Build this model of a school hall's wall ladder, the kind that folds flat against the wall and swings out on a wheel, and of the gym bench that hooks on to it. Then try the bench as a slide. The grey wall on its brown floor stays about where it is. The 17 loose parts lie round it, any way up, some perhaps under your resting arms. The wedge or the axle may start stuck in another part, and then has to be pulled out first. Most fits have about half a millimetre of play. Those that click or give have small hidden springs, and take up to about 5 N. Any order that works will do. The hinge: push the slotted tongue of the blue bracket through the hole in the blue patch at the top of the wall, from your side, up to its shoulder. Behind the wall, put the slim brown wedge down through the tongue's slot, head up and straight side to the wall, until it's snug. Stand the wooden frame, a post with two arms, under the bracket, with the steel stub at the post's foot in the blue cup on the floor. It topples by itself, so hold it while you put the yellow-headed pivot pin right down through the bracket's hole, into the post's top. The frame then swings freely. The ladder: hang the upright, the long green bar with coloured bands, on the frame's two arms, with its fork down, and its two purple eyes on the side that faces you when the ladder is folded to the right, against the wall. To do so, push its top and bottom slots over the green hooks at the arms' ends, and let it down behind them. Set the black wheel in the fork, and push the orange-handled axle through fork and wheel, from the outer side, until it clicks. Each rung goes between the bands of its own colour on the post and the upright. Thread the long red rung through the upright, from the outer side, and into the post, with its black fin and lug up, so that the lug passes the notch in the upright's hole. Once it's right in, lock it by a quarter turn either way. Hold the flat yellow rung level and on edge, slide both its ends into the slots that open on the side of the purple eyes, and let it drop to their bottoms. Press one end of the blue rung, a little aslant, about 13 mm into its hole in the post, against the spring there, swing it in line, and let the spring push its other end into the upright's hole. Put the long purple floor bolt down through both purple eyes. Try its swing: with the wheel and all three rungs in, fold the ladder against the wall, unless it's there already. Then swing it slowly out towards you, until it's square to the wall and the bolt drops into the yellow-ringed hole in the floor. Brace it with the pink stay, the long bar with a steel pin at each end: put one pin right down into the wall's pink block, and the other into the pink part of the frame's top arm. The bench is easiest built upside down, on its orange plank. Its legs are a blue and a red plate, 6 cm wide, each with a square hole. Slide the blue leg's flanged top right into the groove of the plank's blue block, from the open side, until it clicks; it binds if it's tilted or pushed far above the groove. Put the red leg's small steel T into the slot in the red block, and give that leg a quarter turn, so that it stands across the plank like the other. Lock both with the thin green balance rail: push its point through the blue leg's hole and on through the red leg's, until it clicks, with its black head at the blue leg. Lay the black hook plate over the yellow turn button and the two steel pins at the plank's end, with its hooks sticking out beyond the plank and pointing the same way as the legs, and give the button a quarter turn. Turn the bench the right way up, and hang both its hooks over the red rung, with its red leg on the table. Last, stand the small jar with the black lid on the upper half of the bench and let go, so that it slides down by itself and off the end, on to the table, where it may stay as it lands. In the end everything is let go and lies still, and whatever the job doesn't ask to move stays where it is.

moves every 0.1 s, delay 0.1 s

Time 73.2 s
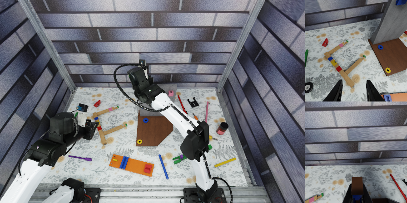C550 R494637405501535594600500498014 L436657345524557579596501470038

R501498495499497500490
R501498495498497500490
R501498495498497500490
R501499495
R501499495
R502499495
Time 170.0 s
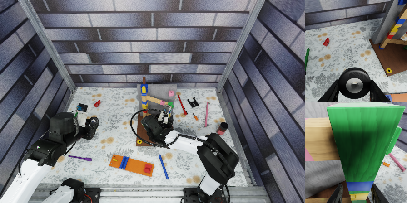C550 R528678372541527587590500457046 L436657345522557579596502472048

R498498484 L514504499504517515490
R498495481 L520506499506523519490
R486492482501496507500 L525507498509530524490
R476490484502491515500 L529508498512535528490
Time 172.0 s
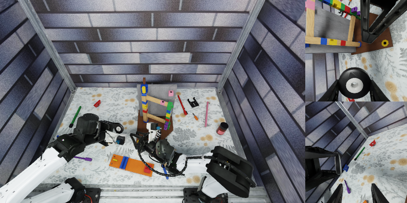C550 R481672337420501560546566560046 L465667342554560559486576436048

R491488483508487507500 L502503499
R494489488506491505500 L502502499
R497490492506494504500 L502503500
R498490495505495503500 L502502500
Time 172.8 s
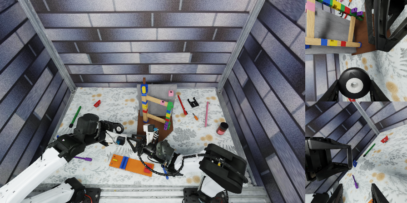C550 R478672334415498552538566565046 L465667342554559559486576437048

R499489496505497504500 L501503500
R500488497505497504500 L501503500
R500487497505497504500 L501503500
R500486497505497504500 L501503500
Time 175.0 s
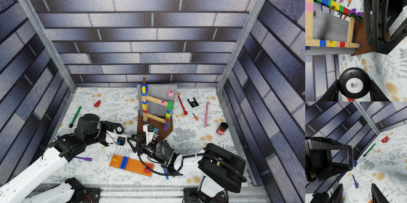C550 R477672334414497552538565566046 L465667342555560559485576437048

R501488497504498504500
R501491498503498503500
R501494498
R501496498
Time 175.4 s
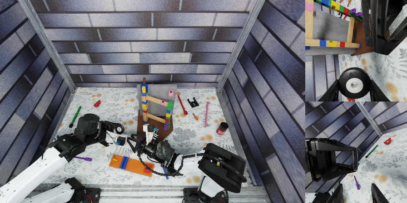C550 R477670333413494550535564568046 L465667342555560559485576437048

R501496499
R496497501501500501482
R491497503501500502482
R486498506500500501489
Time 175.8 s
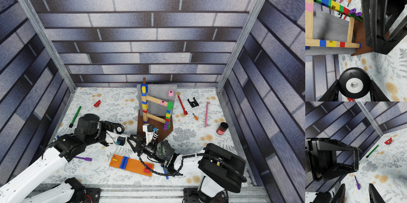C550 R476669333413493549534564569029 L465667342555560559485576437048

R485501508
R487503507
R489505505
R490508504
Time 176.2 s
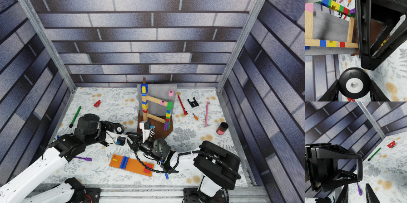C550 R472667336414491549533564569028 L465667342555560559485576437048

R491508504
R492507504
R494507503
R495509502
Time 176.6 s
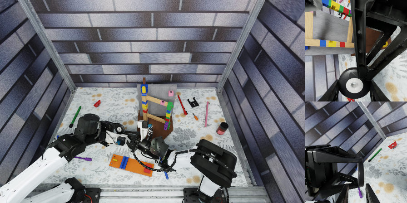C550 R470666337414490549532564570028 L465667342555560559485576437048

R495511502498500498500
R495512502498500497500
R496510502
R497507502
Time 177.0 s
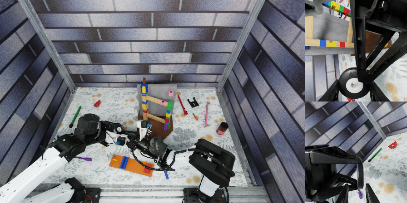C550 R469667337413491549533564570028 L465667342555560559485576437048

R497507501
R498508501
R498509501
R498510501
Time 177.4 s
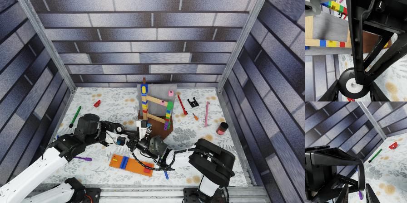C550 R469667338414490549532564570028 L465667342555560559485576437048

R498509501
R498510501
R498510501
R498510501
R498510501
R498510501
R498508501
R499505500
R499503500
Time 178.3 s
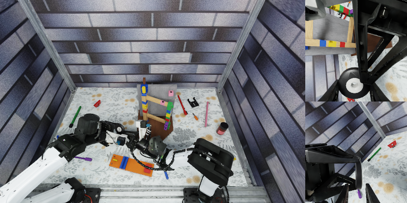C550 R468669338413492549534564569028 L465667342555560559485576437048

hold
hold
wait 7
R501500500500500500472
R500500500500500500472
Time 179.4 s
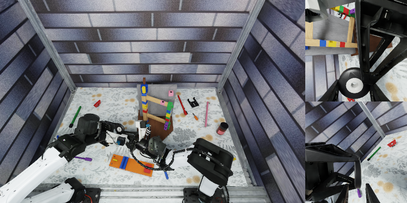C550 R468669338413493550534564569010 L465667342555560559485576437048

R500500500500500500490
R500499500500500501492
R500499499500500501492
R500499499500500501492
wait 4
L499501500499500500514
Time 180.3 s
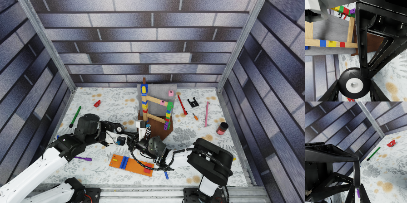C550 R468669338414493550534564569009 L465667342555560559485576437048

L498501500499499500514
L499501500499500500513
R501498501
R502498501
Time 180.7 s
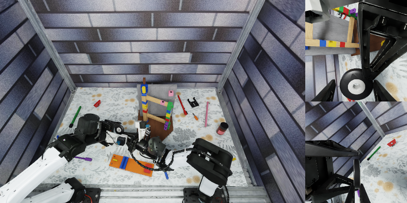C550 R468670337413493549534564569009 L465667342555560558485576436060

R502498501 L501500499
R502497501 L496499493498501500500
R502498501 L492498486497501501500
R502498501 L487492481497501501500
R502498501 L482485478
R502498501 L482483480499501500500
R502498501 L483486481
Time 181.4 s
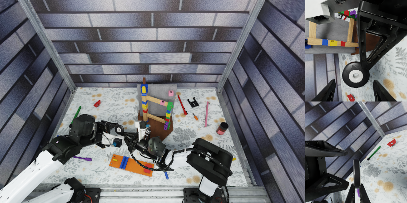C550 R468670337413493549534564569009 L462662338555559559486576437060

R502498501 L488493485498501501500
R501499501 L491497488
L494501492
L496503494
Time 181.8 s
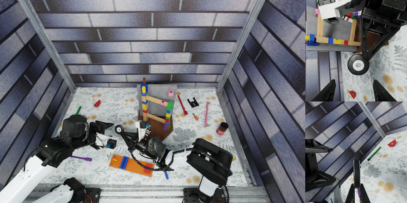C550 R468669337413492549534564569009 L459658335556559559486576437060

L497503495
L498502495
L498502496
L498502496
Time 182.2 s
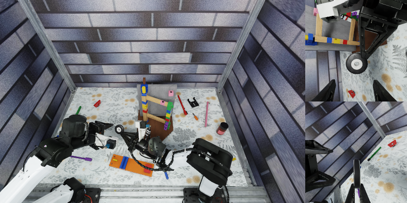C550 R468669337413492549534564569009 L459659335555559558486576436060

L498501496
L498501496
L498501496
L498501496
L498501497
L499501497
L499500498
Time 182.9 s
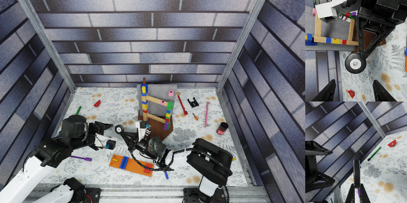C550 R468669337413492549534564569009 L458659334556560558485575436060

hold
hold
R503508505495505497492 L497500501498495497500
R505516511489510495492 L494499503495490494500
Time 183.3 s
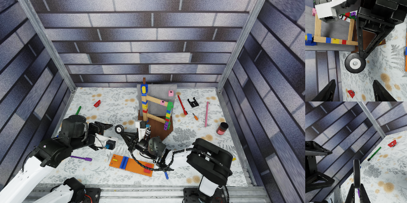C550 R468669338414492550534565568009 L458659334555560558485575436060

R508526515482517491492 L489498506491482488500
R510531515478522489492 L485498510488475485500
R515533512476528486492 L480497513485467479500
R521534513475533484492 L477497514483462475500
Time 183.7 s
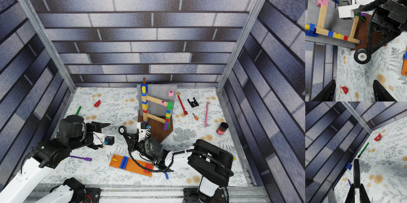C550 R470679341424511564551572548009 L455658336552559562506569428060

R531536510477536480492 L474497516481458471500
R540538507479538477492 L473497517480455468500
R549537502485539474492 L473498517481456467500
R556533499489538472492 L474498515483457467500
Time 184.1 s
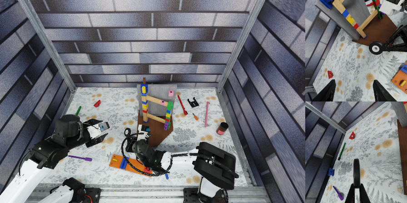C550 R476688342451537579572568513009 L448657339542558570552548429060

R561526498495537469492 L476498514486461469500
R565523499500536466492 L478498513488464471500
R566521500505534463492 L480498511491468475500
R567518501509532460492 L481498511493471478500
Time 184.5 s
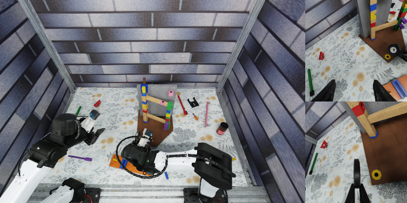C550 R488694341489549587586548484009 L442657342533559574583520448060

R563517508511527461492 L484498510495476482500
R557516513511523462492 L484497509497480485500
R554518518508519466492 L488497508498485490500
R550518522506516470492 L491497507500489493500
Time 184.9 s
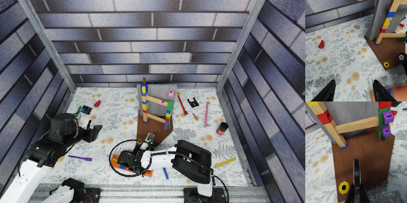C550 R501705344525542587591521464009 L438657344527559576593504464060

R546514522504512476492 L494497506501492496500
R541511521501509480492 L494497505501494498500
R535506517501506484492 L494498506502495499500
R533504513500504485492 L495497505502495499500
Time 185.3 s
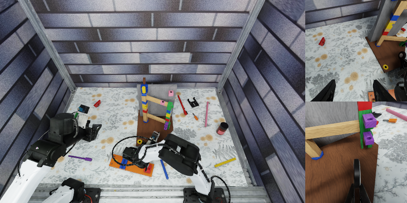C550 R513711352541537583587510452009 L437657344526559577594501467060

R525502506499501486492 L496497505502496500500
R517498503499500488492 L496498505502496500500
R512497500499499490492 L496497505502496500500
R512497500499500490492 L496497505502497500500
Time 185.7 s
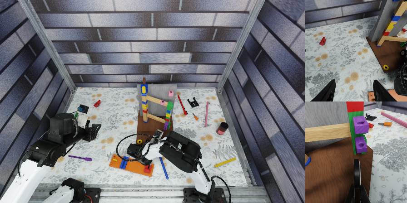C550 R517712354544535583587507451009 L437657344526559577595500468060

R512497499499500491492 L497497505502497500500
R512497499498500491492 L497497505502497500500
R512497498498500491492 L497497505502497500500
R511497497498500491492 L497497504502497500500
